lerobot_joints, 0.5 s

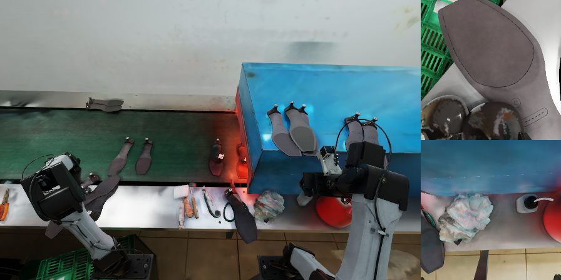R joints -23 62 90 -92 -10 -18, 187 -356 314, 47 -1 -88, -3 -100 0, 92. L joints 39 114 79 -61 -27 -93, 216 583 55, -36 30 -89, 75 66 -8, 41. Camera -109 2 856, 67 -1 -75, 0 -100 2
{"right_j1.pos": -22.7, "right_j2.pos": 62.2, "right_j3.pos": 90.2, "right_j4.pos": -91.8, "right_j5.pos": -9.7, "right_j6.pos": -18.4, "right_grip.pos": 100, "left_j1.pos": 39.1, "left_j2.pos": 114.0, "left_j3.pos": 79.2, "left_j4.pos": -61.0, "left_j5.pos": -27.0, "left_j6.pos": -92.6, "left_grip.pos": 44}

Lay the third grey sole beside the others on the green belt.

{"right_j1.pos": -22.7, "right_j2.pos": 62.2, "right_j3.pos": 90.2, "right_j4.pos": -91.8, "right_j5.pos": -9.7, "right_j6.pos": -18.4, "right_grip.pos": 100, "left_j1.pos": 39.1, "left_j2.pos": 113.3, "left_j3.pos": 80.2, "left_j4.pos": -61.3, "left_j5.pos": -26.9, "left_j6.pos": -92.6, "left_grip.pos": 0}
